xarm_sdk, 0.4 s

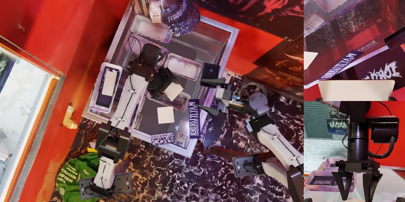R 294 -88 227, 40 92 -4, 92 -40 1, 86. L 339 5 108, -28 -57 -78, 59 -74 33, 65. Camera 188 96 1333, 9 -1 -100, -14 -99 0
right.set_servo_cartesian([294.3, -87.5, 226.7, 160.6, -87.5, 86.0])
right.set_gripper_position(792)
left.set_servo_cartesian([339.2, 4.6, 108.0, 157.1, 32.6, 25.7])
left.set_gripper_position(602)

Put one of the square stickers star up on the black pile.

right.set_servo_cartesian([286.5, -55.0, 214.6, 223.7, -89.3, 31.2])
right.set_gripper_position(787)
left.set_servo_cartesian([318.1, 14.8, 175.3, 158.3, 55.3, 46.0])
left.set_gripper_position(591)
